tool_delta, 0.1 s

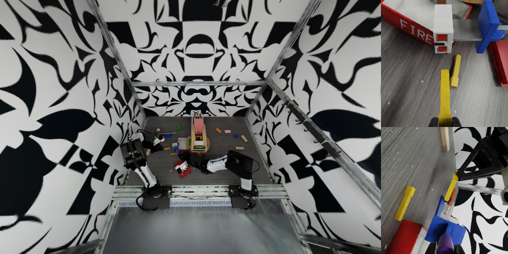R -81 798 347, -80 33 50, -30 -94 13, 14. L -230 816 415, 72 69 9, 37 -26 -89, 10. Camera 904, 1 78 62, 100 -1 0

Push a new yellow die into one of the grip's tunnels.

R500500500500500500486 L505502497501501500490
